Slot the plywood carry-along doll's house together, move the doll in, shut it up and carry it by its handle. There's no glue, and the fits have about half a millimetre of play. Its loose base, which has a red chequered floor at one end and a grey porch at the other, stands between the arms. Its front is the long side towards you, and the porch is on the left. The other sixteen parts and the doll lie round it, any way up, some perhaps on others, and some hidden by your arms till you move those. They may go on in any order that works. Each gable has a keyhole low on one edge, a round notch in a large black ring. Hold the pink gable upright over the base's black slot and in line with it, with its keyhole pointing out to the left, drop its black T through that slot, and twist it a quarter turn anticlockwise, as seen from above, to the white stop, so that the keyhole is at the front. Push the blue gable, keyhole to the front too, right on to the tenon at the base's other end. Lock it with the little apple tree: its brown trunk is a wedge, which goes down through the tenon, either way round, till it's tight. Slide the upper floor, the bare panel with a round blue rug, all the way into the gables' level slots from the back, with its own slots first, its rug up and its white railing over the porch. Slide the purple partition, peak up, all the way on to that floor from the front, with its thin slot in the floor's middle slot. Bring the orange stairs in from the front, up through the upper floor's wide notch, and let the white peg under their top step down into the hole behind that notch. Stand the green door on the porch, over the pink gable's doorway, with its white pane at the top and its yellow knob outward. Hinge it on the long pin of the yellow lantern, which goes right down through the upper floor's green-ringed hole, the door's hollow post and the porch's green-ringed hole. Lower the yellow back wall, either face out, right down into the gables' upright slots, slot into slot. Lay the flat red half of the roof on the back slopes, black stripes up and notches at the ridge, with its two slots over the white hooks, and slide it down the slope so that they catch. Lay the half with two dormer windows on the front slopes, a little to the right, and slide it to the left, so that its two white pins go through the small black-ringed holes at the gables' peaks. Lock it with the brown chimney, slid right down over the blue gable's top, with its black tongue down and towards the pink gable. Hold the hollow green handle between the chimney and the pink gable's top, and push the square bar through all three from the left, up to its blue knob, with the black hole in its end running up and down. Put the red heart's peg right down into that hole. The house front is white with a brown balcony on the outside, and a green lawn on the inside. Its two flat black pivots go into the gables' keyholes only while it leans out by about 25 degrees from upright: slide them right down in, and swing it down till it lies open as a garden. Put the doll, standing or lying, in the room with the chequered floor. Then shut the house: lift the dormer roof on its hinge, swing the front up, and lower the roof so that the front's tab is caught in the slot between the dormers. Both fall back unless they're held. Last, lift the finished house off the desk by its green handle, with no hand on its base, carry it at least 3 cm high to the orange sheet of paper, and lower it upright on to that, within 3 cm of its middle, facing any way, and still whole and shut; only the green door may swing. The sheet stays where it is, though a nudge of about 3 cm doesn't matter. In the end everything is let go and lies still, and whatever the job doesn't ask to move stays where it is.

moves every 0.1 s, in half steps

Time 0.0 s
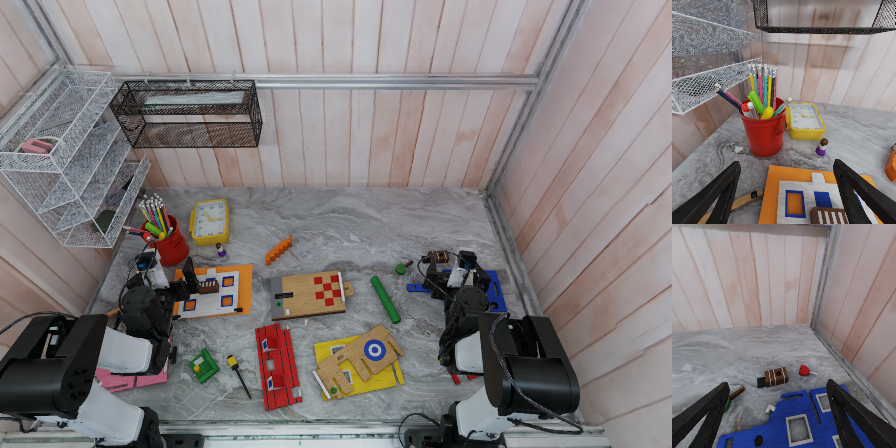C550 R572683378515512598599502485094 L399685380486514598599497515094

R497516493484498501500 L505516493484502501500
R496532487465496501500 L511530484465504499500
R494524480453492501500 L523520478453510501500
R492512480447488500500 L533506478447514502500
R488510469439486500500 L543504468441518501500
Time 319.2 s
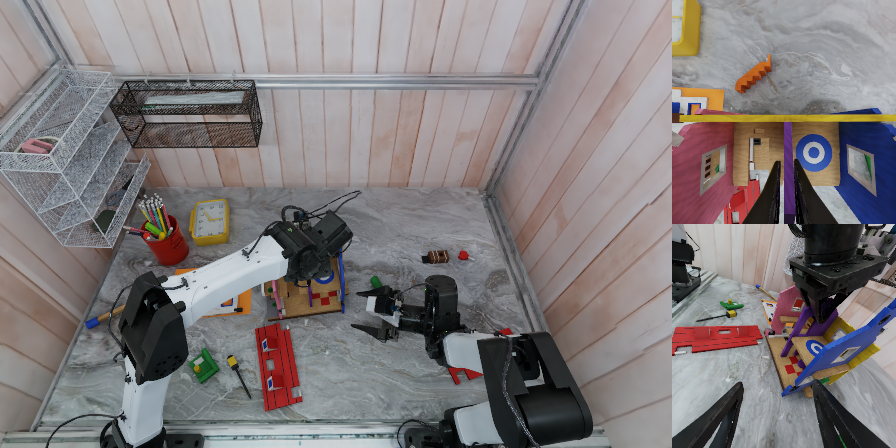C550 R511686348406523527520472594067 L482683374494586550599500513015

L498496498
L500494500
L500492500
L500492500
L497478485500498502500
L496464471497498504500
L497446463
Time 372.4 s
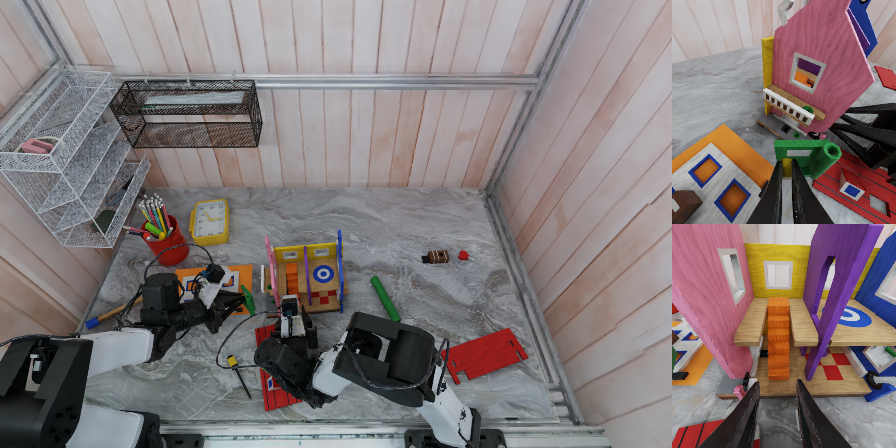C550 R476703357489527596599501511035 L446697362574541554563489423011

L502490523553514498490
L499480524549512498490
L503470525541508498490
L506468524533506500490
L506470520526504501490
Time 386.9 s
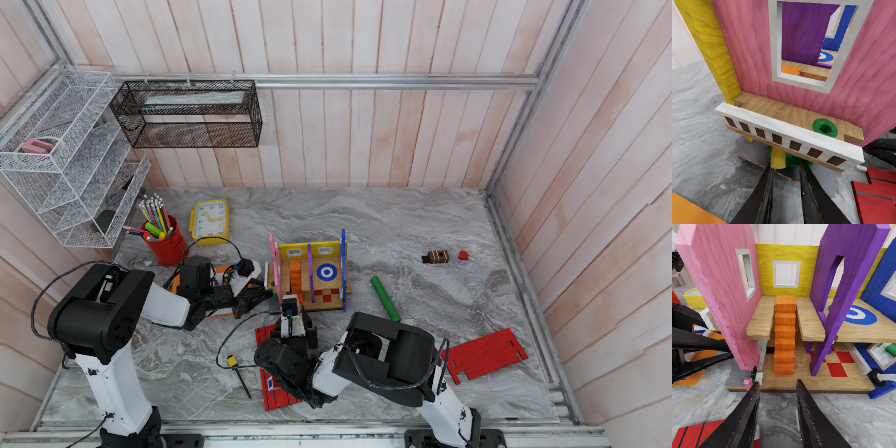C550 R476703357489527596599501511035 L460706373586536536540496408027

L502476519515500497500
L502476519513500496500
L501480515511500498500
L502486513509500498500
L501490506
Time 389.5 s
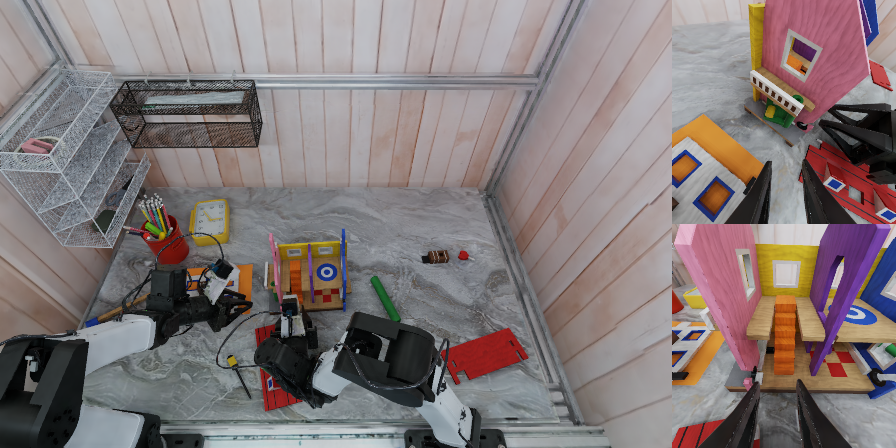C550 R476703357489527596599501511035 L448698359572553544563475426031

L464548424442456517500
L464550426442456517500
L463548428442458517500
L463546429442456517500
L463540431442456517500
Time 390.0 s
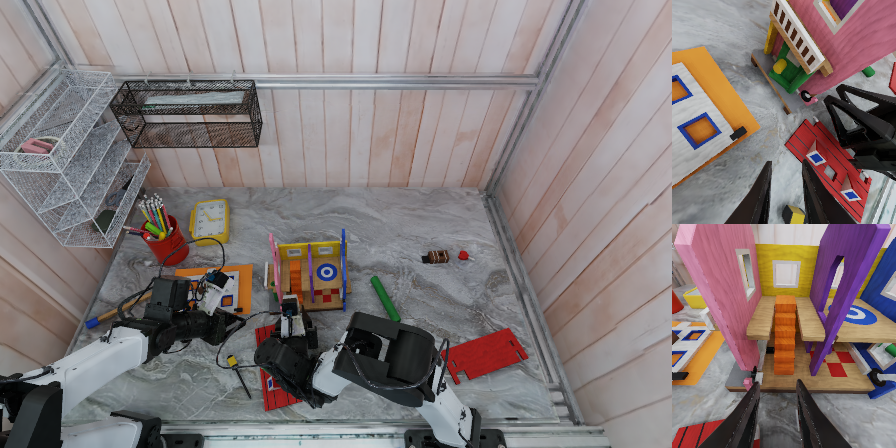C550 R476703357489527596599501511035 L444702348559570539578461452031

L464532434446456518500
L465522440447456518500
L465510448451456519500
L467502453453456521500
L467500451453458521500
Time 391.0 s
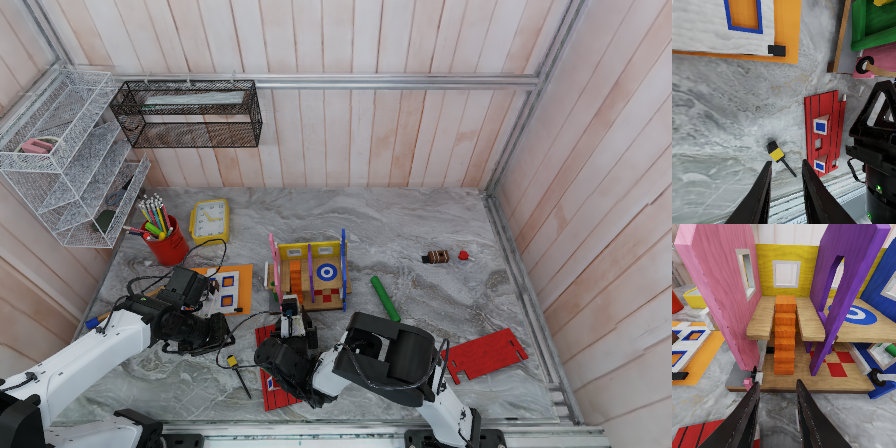C550 R476703357489527596599501511035 L439701334534593515593464513031

L470488453450458527500
L474486458450458527500
L477482463450460525500
L480484467450460525500
L482486470450462525500
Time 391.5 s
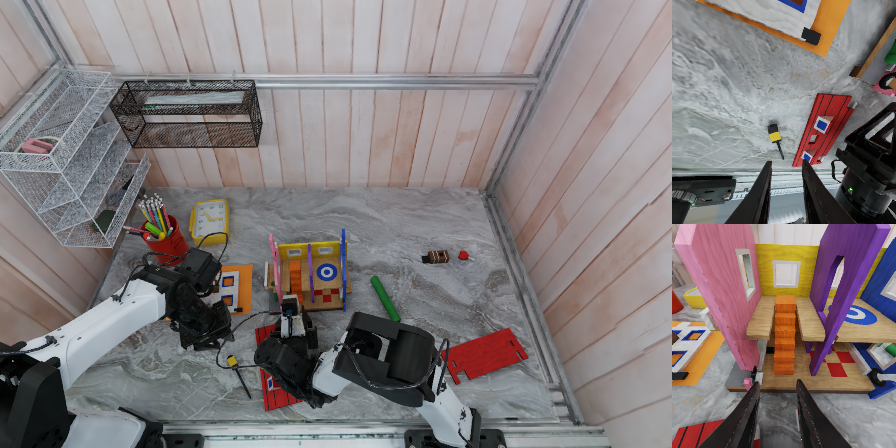C550 R476703357489527596599501511035 L439697333525597497589478541031

L487496475457466524500
L487504475463474523500
L487506473472480519500
L483508472478488516500
L483510472485492513500
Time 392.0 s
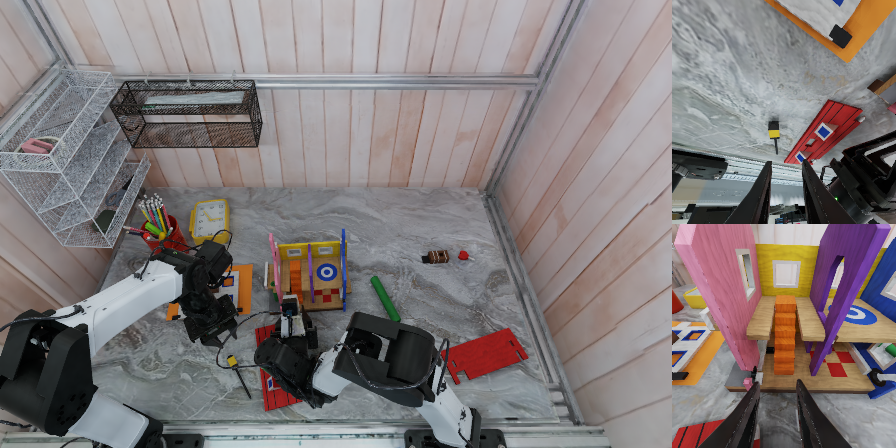C550 R476703357489527596599501511035 L440699334521597486583490554031

L483512472485496513500
L485516473487498512500
L483516472487498512500
L483514474489500512500
L481512472487500512500
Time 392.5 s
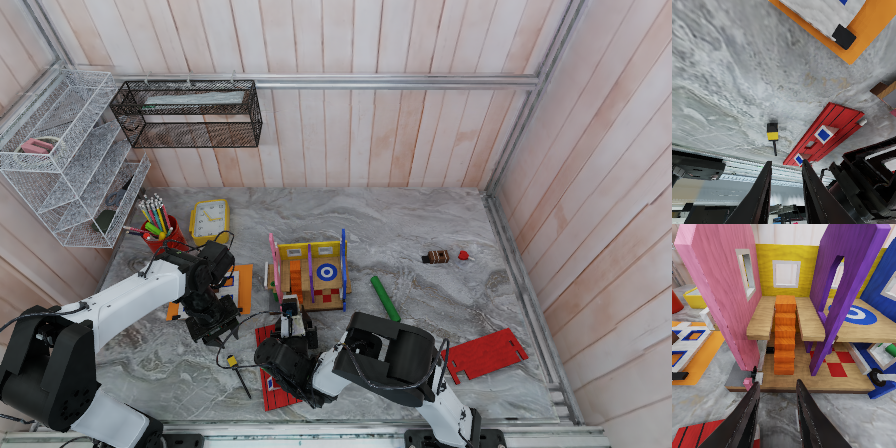C550 R476703357489527596599501511035 L441700334520597485583491555031

L480510469487500512500
L480508469487500512500
L480508469489500512500
L480508469489500512500
L481506472490500510500
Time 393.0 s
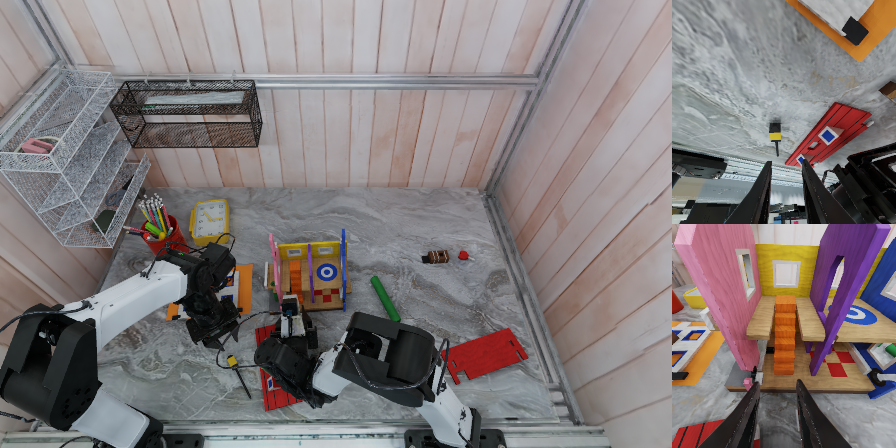C550 R476703357489527596599501511035 L440701332519597483583494555031

L484502478492498509500
L489500486495500505500
L493500493
L496498497
hold
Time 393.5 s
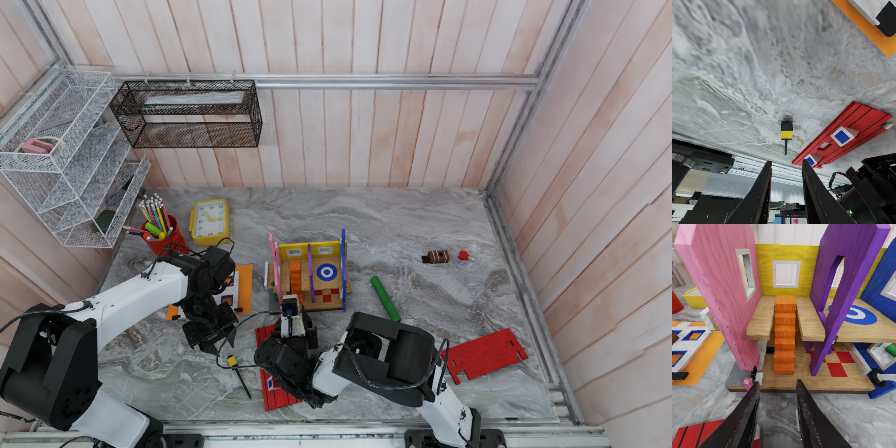C550 R476703357489527596599501511035 L438701330515597479583499556031

hold
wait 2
L506516509505500497500
L511534516509500496500
L512548513509500498500
L512550513507500497500
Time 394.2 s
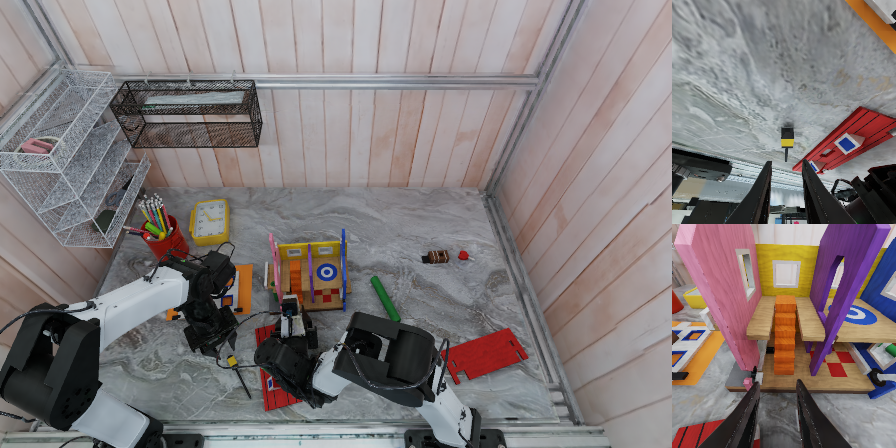C550 R476703357489527596599501511035 L439705329516597481583498555031

L512546513
L510536512
L508530510
L507526505502498500500
L506528501
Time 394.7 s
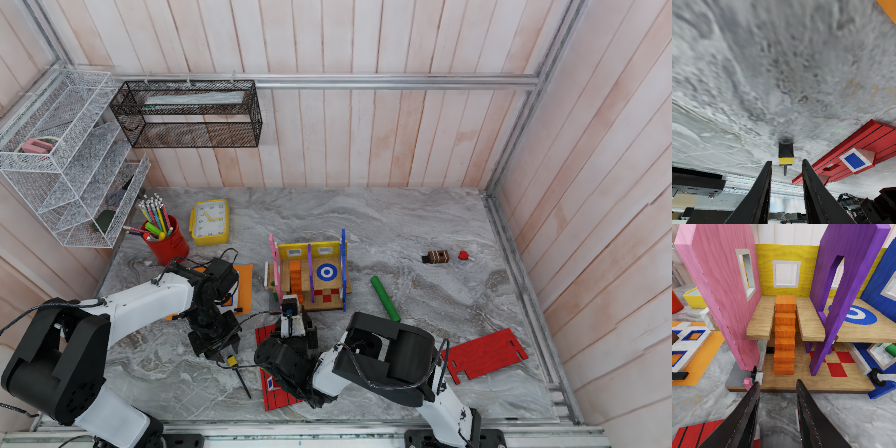C550 R476703357489527596599501511035 L439710330516597482583496555031

L505522503
L504522501498500500500
L502522500498500502500
L503522496
L502518498
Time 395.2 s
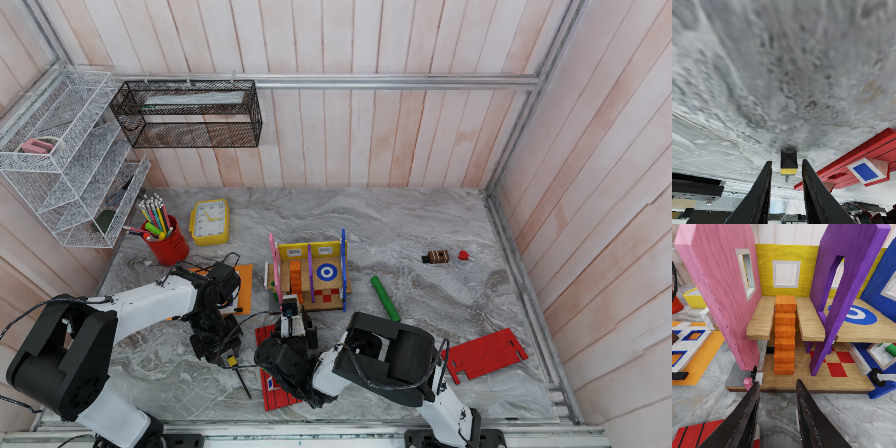C550 R476703357489527596599501511035 L439713328515597480584498555031

L504512501
L503510505
L504510503
L502510502
L502510502
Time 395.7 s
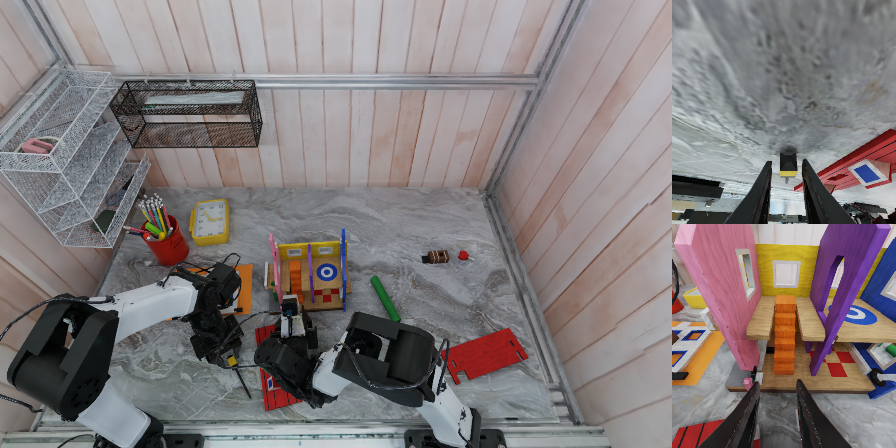C550 R476703357489527596599501511035 L439714328515597481584498555031

L502508502
L502506502
hold
hold
hold
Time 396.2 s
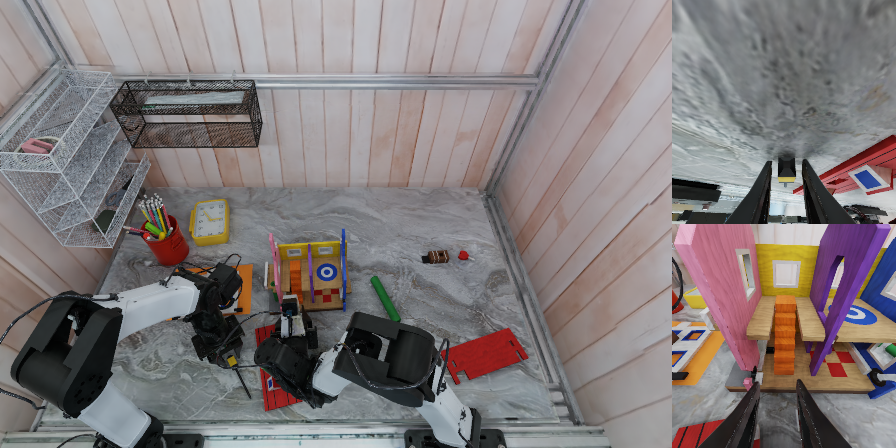C550 R476703357489527596599501511035 L439715329515597481583498555031

hold
hold
L500500498498500500475
L500500498498500500475
L500500498498500500489
L500498498498500500493
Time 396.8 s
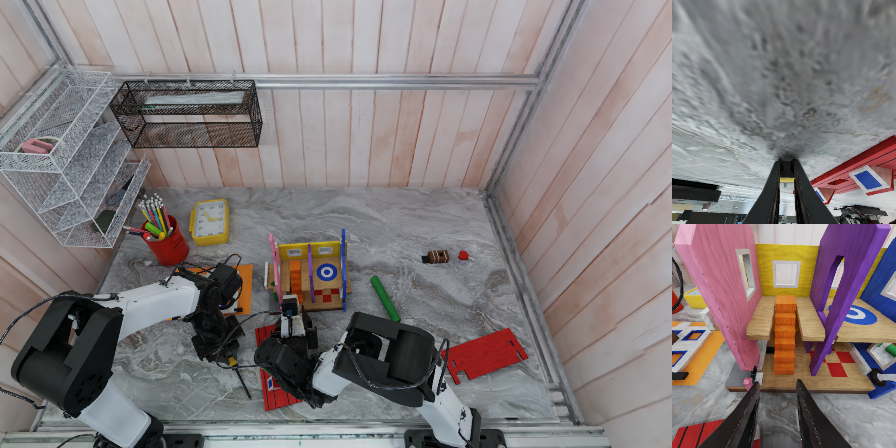C550 R476703357489527596599501511035 L439715329515597480583498555015

L500498498498500500493
L500498500498500500492
hold
hold
R491490484498494502500 L494476489493500503490
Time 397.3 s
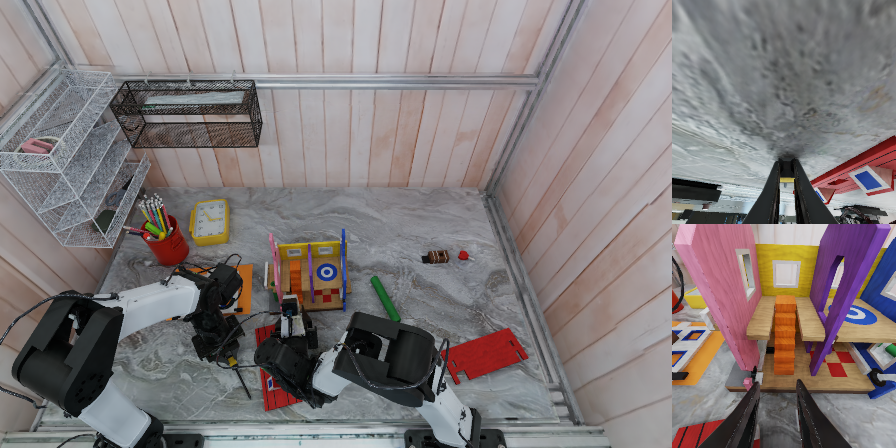C550 R476703357489527596599501511035 L439715329515597480583498555015

R482482468497488504500 L488452477489502504490
R468478457496480507500 L490424480495506503490
R460472455496474511500 L492404488504510499490
R458470463497474514500 L493398495511512496490
R469474473498480512500 L493398495518516493490
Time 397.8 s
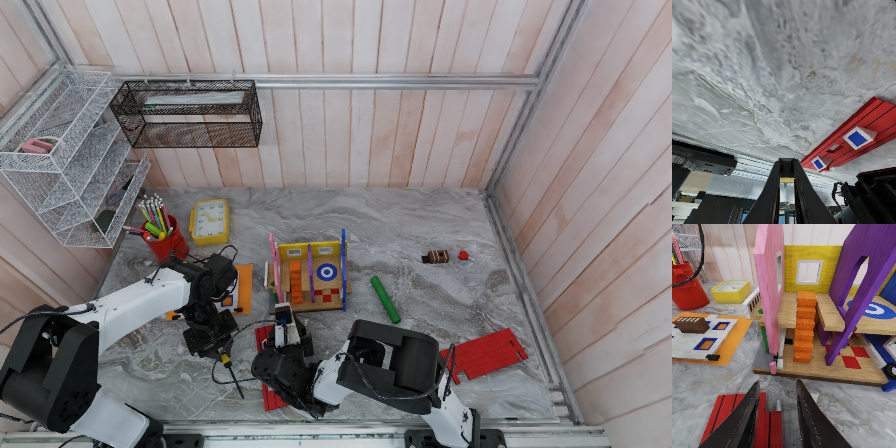C550 R471702350478529593598504521035 L438702326514597478585500553015

R476478479500484508500 L491400494522520492490
R481478482500488508500 L491406494524522491490
R486478487501492506500 L497408504532526484490
R489478492501494506500 L504414511539528479490
R493478495501496506500 L512422521542530474490
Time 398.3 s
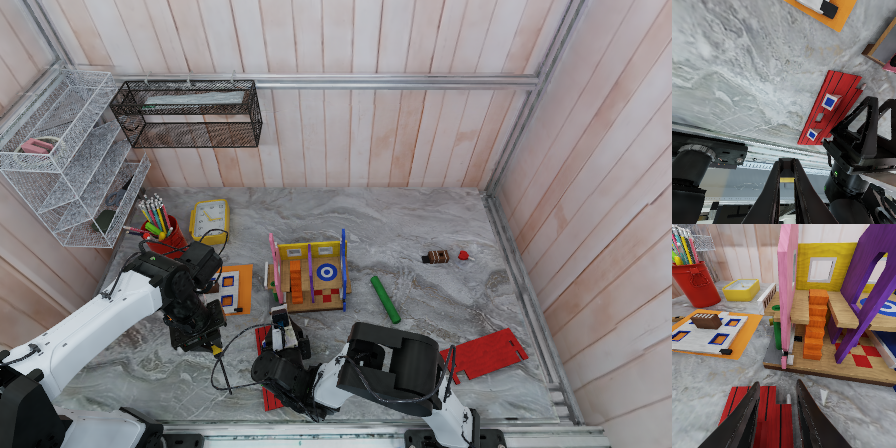C550 R469702348474529592596505526035 L438686326519598491591486540015

R495478495501496506500 L519424528547532470490
R495476495501496506500 L524432533545530470490
R495476495501496506500 L528438536545530470490
R495480495 L528444536540528473490
R496490497 L529446538540524473490
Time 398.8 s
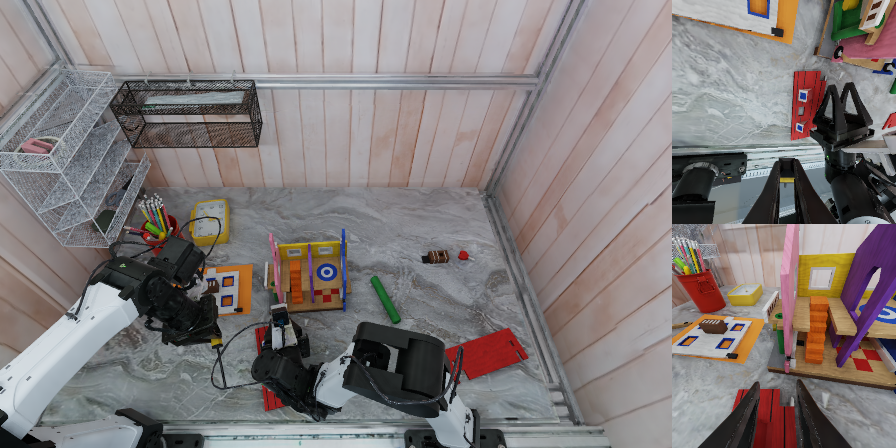C550 R468699348472528592596508527035 L440679329531595504593469521015

L532440545544528472490
L535434550553530470490
L538428556558534467490
L539424559562536467490
L539424559563536470490
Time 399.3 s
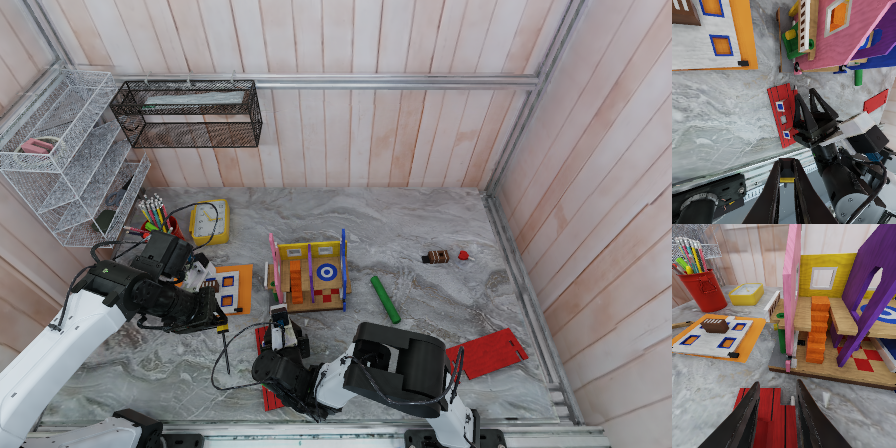C550 R468699348471528591596508528035 L444672335544588517589455499015

L539424559565538470490
L538422556567538472490
L534422556566538474490
L533424551568536477490
L531422551568536477490
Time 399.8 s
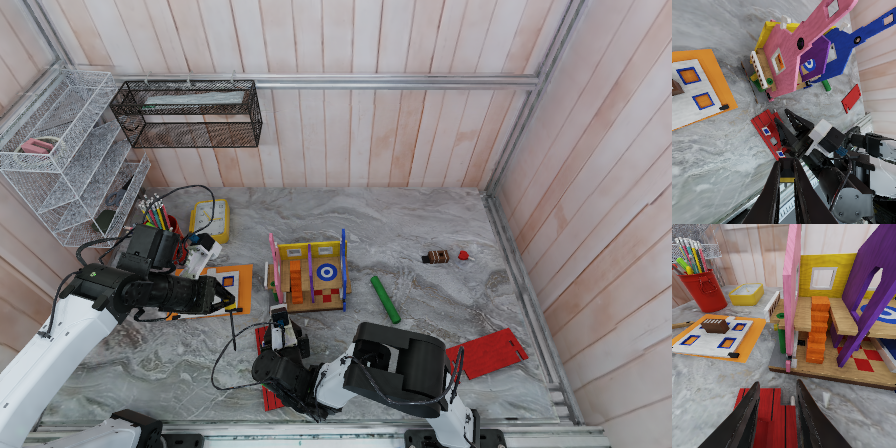C550 R468699348471528591596508528035 L448664343558575530581450469015

L529422549569536479490
L529420549571536479490
L528420546575536482490
L526418544577536483490
L526416544578534485490
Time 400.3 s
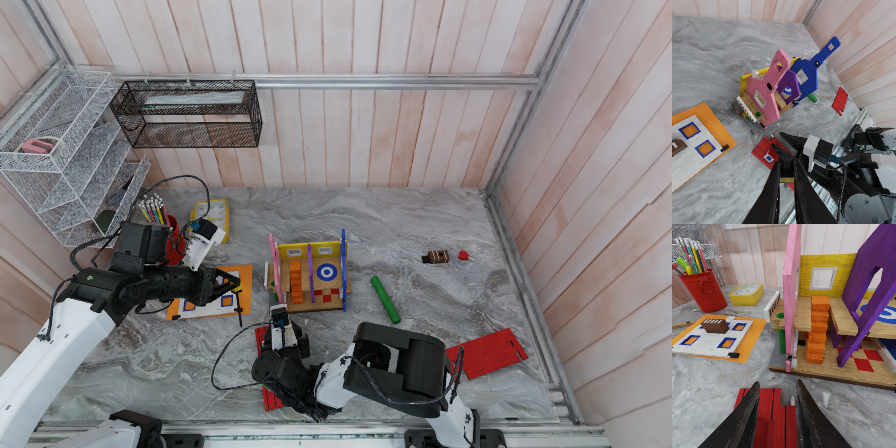C550 R468699348471528591596508528035 L452658350569561539570457443015

L524414543578534485490
L524416543580534487490
L522420543582532488490
L524428545582532488490
L521436549582530490490
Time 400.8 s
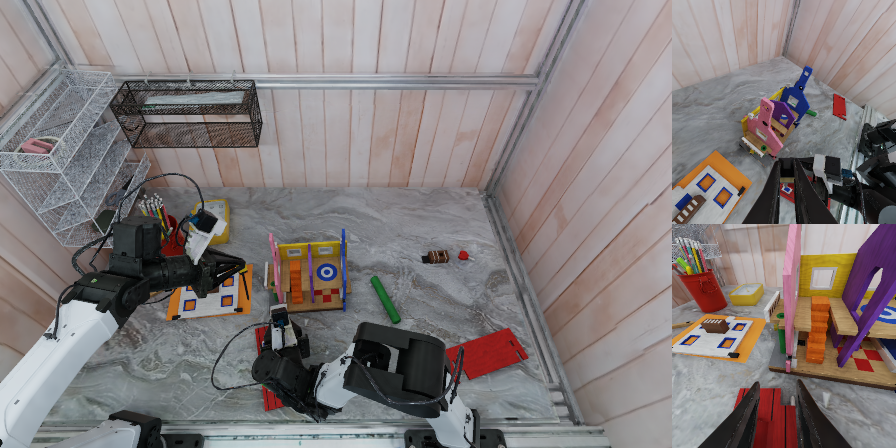C550 R468699348471528591596508528035 L454652357578545545559475423015

L523460560578528489490
L524484564576528488490
L521490557567524489490
L524492542555520490490
L525482527549514491490
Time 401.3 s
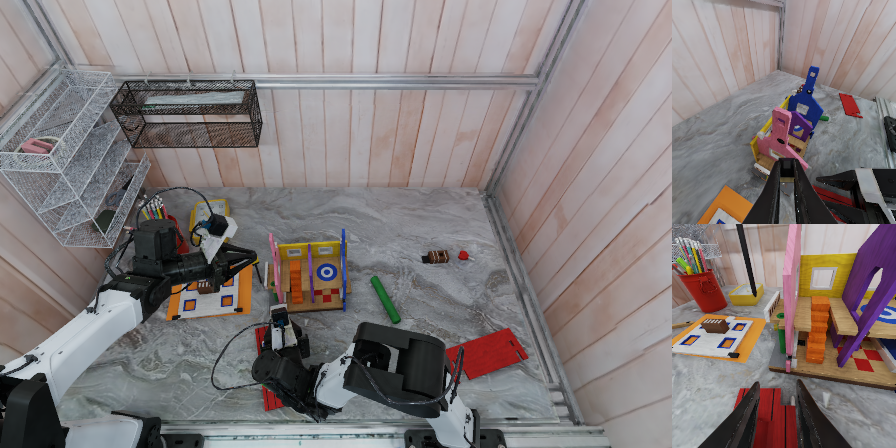C550 R468699348471528591596508528035 L458660368584531544549493413015

L527482518540512492490
L524488513534510492490
L520482510530510494490
L517478505525508495490
L516478501522508494490
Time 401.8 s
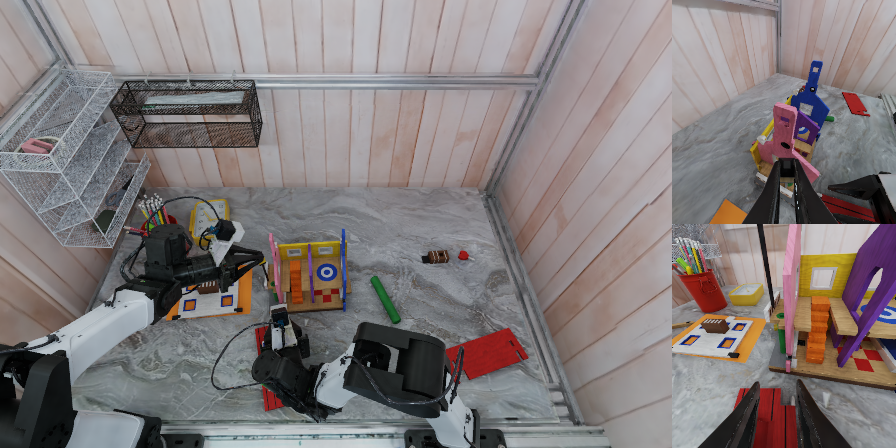C550 R468699348471528591596508528035 L460665370585528544546497411015

L517480497517508495490
L515484497515506495490
L515484497515506495490
L515484497515504497490
L515484499513504496490
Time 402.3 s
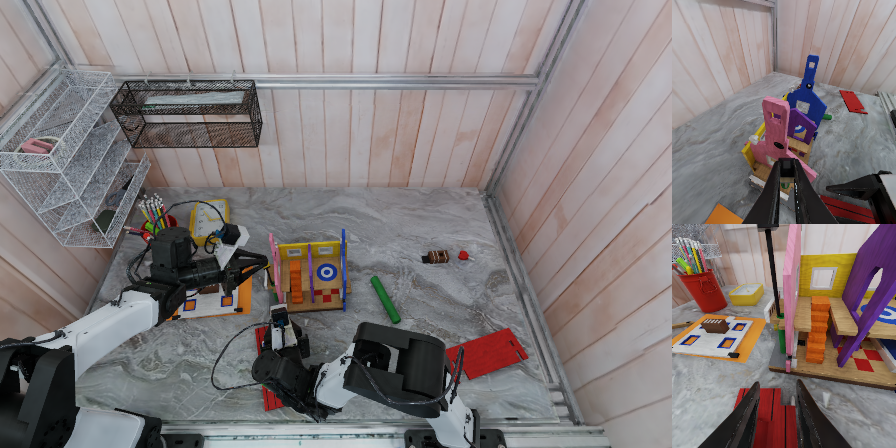C550 R468699348471528591596508528035 L463667369586529542544496410015

L510482500513502496490
L506482501513502496490
L504482503513502496490
L504482503513502496490
L504482503513502496490
L504482503513502496490
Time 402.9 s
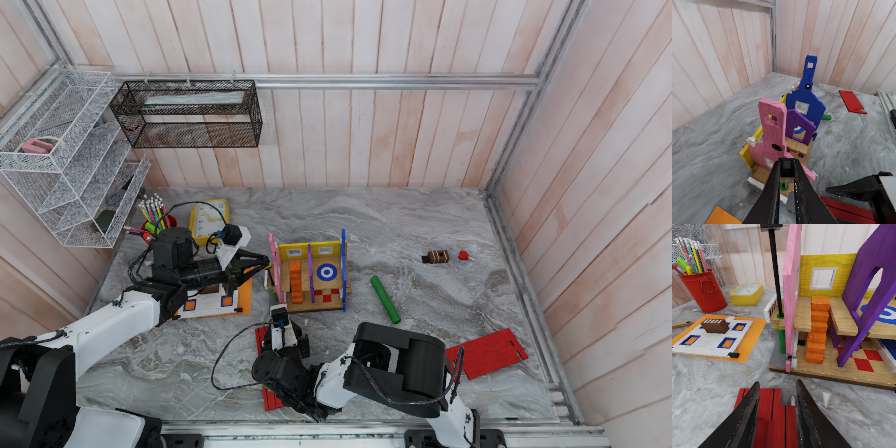C550 R468699348471528591596508528035 L463667369587528541544497410015

L504482503513502496490
L504482501511502496490
L504482501509502498490
L504486501507502497490
L502490498
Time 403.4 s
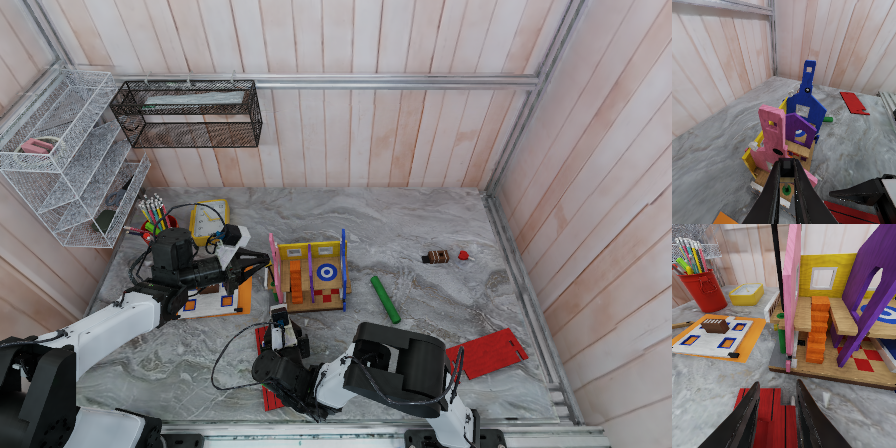C550 R468699348471528591596508528035 L463666370587525542544501410015

L500492498
L500496498
L501498496
hold
L498506498489500502490
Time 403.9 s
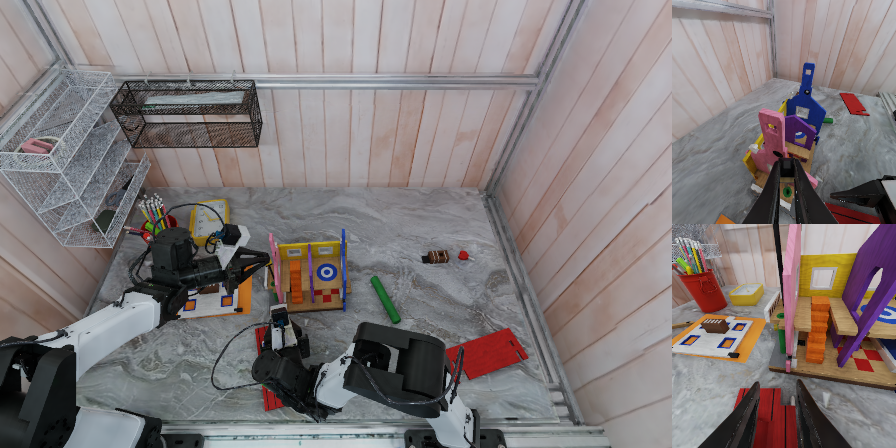C550 R468699348471528591596508528035 L464665370587525542543501410015

L498512500483502505490
L496514499479502504490
L496500511483500505490
L498494520487500504490
L498494518491500502490
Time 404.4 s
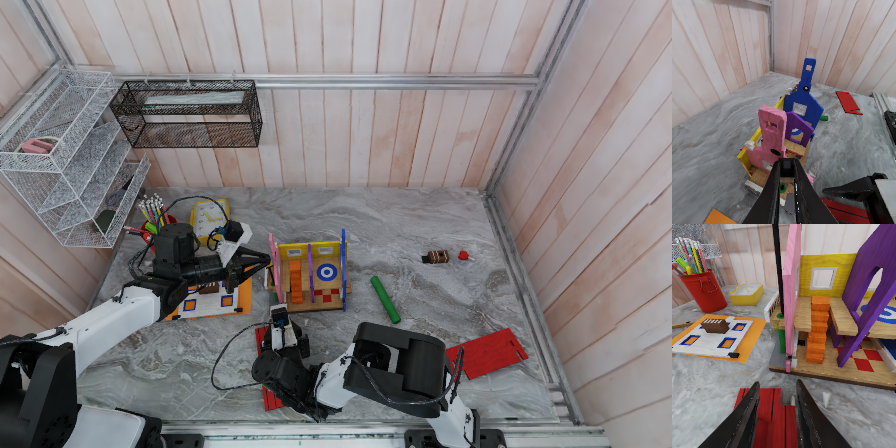C550 R468699348471528591596508528035 L464666369587529539542494410015

L498498512493500503490
L495502507
L494500509
L496496509
L496494511
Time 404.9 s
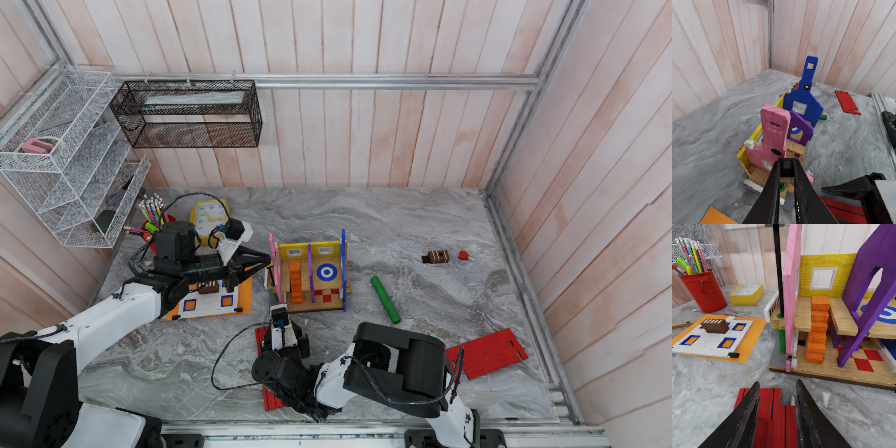C550 R468699348471528591596508528035 L464667370587531538542492410015

L496494509
L497498505
hold
hold
hold
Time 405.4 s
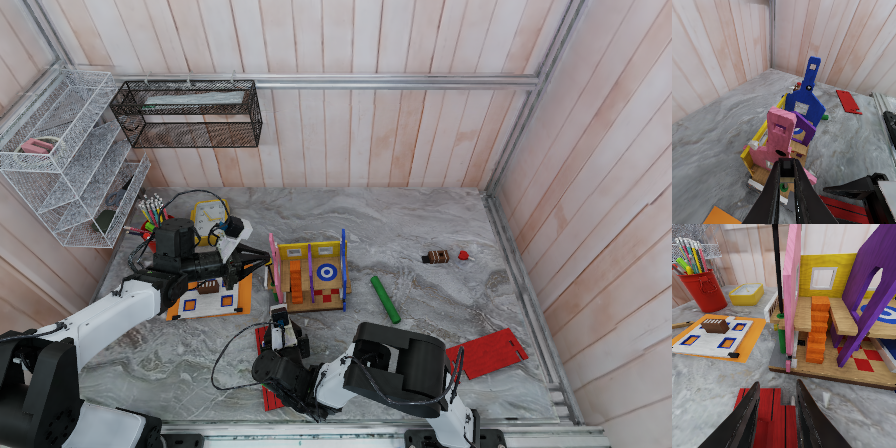C550 R468699348471528591596508528035 L464666371587532538542492410015

hold
hold
L499498504
L499500506
L499500504
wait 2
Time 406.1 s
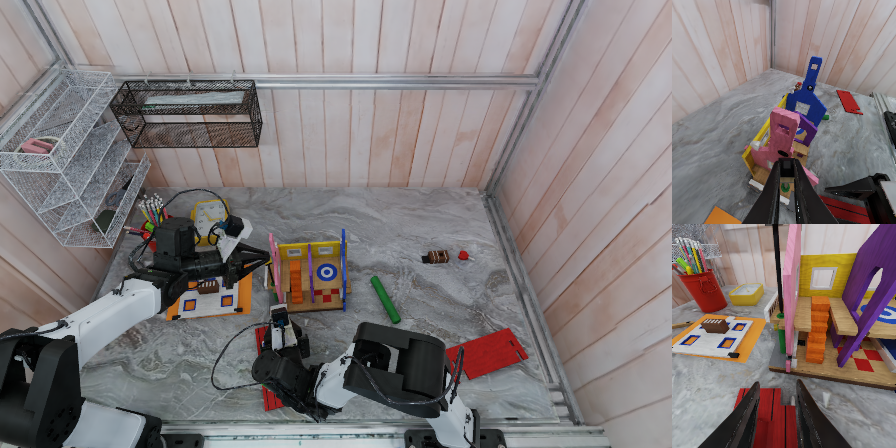C550 R468699348471528591596508528035 L463666371587532538542492410015

hold
L500500502504500499490
hold
L500504502
L500510502
L500514500
L498518498
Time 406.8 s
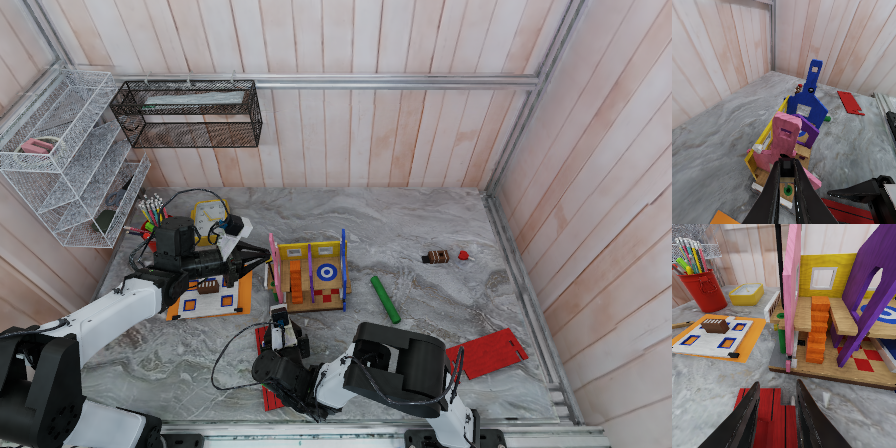C550 R468699348471528591596508528035 L464666372587530539542494410015

L499522496
L499524494
L497524493
L497522493
L499518494
